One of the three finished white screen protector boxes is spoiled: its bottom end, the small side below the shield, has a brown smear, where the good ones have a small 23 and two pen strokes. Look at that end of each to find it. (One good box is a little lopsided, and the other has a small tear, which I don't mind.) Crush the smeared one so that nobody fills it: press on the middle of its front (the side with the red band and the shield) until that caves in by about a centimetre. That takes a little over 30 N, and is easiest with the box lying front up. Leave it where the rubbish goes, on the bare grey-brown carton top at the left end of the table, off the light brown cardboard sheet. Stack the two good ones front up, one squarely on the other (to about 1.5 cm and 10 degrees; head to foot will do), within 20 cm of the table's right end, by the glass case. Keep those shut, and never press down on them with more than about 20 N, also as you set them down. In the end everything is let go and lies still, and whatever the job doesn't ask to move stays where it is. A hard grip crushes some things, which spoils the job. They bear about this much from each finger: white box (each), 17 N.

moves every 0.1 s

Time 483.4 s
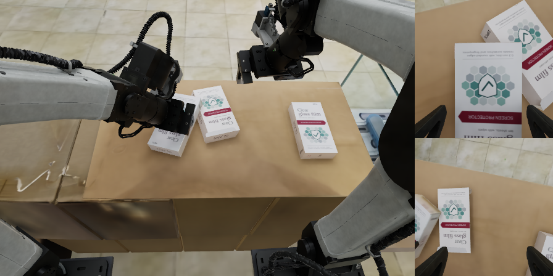C556 R529612364478591536596512527093 L480631349527583549594488468093

L503506501498501499500
L503507500
L504507501
L504505501499501499500
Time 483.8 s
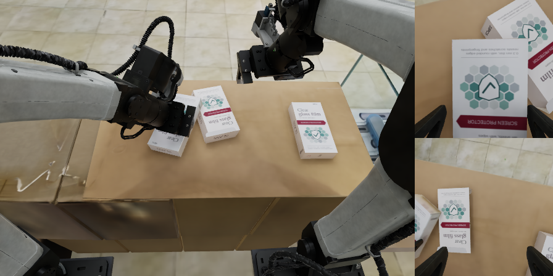C556 R529612364478591536596512527093 L480633349527584548594488468093

L504506501
L504506500498501499500
L504505501
L504506500
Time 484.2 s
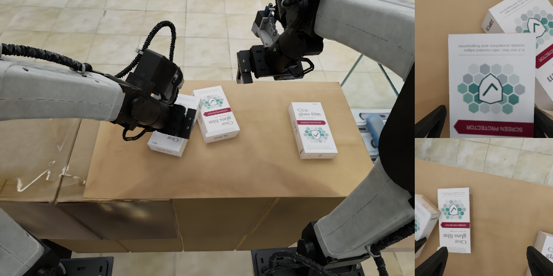C556 R529612364478591536596512527093 L480636349526585546594489468093

L505505501499501498500
L505503501
L504501500
L504499500
